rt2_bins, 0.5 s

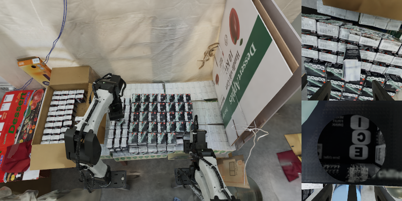R 170 -236 2, 45 -2 -89, -2 -100 1, 61. L 292 159 160, -2 0 -100, 98 19 -2, 60. Camera -81 3 967, 49 -2 -87, -4 -100 0

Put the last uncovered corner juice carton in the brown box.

0 126 137 126 129 128 129 92 128 128 128 128 128 128 94
